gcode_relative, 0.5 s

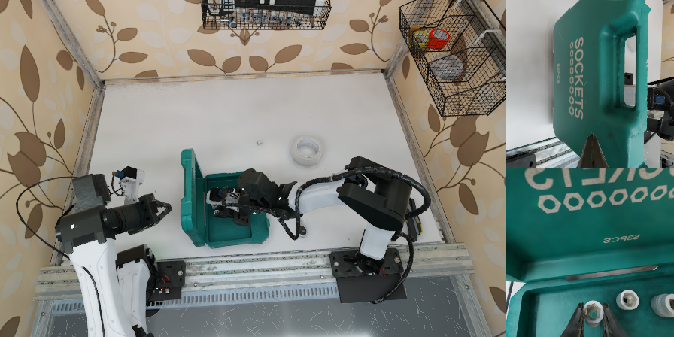R 158 106 61, 5 81 -58, 100 -7 -1, 16. L 123 223 200, 45 -58 -68, 3 -75 66, 0. Camera -175 31 917, 49 -3 -87, -6 -100 0

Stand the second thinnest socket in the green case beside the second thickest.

T1 G91 G1 X1.3 Y2.8 Z-19.7 A0.0 B0.0 C0.0 S11.1
